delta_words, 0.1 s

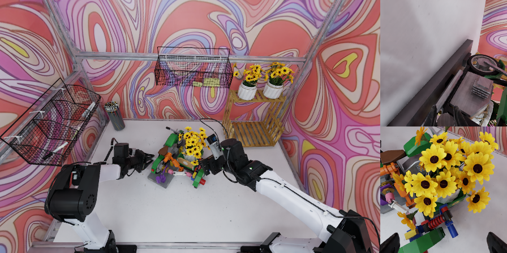R 98 619 414, -44 62 65, 82 0 57, 93. L -185 756 499, 62 51 60, 25 -85 47, 17. Camera 818, 2 72 70, 100 -2 0

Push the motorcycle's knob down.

R right 0 tipaway 0 open 1 L left 6 down 19 near 16 tipnear 2 ccw 1 tipleft 1 close 5
